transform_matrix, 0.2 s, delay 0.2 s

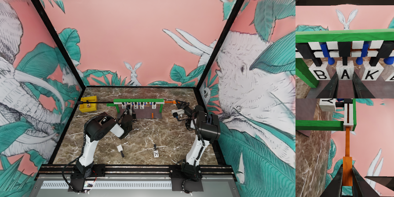R 447 -288 160, 77 63 -1, 1 0 100, 18. L 432 77 96, 100 3 -9, 3 -100 -1, 29. Camera -118 -55 897, 63 -1 -78, 0 -100 1
right matrix: -0.634 0.010 0.773 0.447 0.773 0.002 0.634 -0.288 0.005 1.000 -0.009 0.160; gripper: 0.018
left matrix: 0.091 0.029 0.995 0.432 -0.009 -1.000 0.030 0.077 0.996 -0.011 -0.090 0.096; gripper: 0.029

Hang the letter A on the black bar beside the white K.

right matrix: -0.623 0.009 0.782 0.447 0.782 0.003 0.623 -0.268 0.003 1.000 -0.009 0.160; gripper: 0.014
left matrix: 0.091 0.028 0.995 0.433 -0.009 -1.000 0.029 0.077 0.996 -0.011 -0.091 0.096; gripper: 0.000
